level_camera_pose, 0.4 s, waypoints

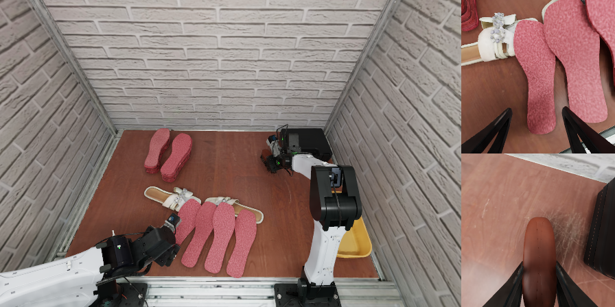R 197 751 563, -23 79 57, 93 0 37, 43. L -211 743 208, 15 86 49, 85 15 -51, 74. Camera 802, 1 78 63, 100 -1 0
R549688391477579557593500537043 L447686302515586549585515449074

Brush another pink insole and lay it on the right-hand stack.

R549688391477579557593500537028 L446687299512585551586517452075
